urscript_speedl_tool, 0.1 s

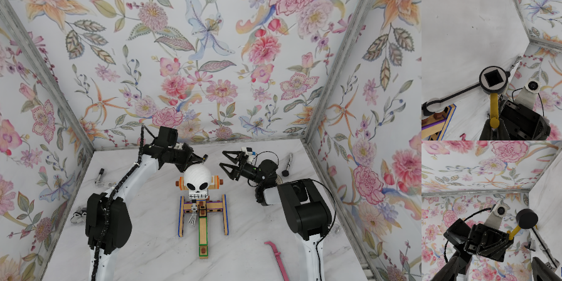R 36 694 565, -88 -12 47, -15 99 -3, 71. L -60 702 569, 73 60 32, 45 -78 44, 7. Camera 866, -2 72 70, 100 2 0

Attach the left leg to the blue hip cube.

speedl(in_tool([0.000, 0.000, 0.000, 0.00, 0.00, 0.00]), a=5) # right
rq_move(60) # right
speedl(in_tool([-0.001, 0.008, -0.004, -0.03, -0.01, -0.02]), a=5) # left
rq_move(255) # left
